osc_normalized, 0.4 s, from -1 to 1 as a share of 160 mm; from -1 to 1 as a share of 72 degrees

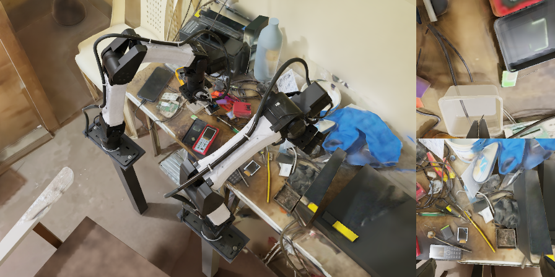R 275 -278 308, 47 0 -88, -1 -100 -1, 92. L 303 116 49, -2 1 -100, -99 17 2, 0. Camera -286 -451 1211, 38 32 -87, 66 -75 1

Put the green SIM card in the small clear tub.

[0.000, 0.000, 0.000, 0.000, 0.000, 0.000, -1.00, -0.168, -0.151, -0.013, 0.112, -0.041, -0.137, 0.46]
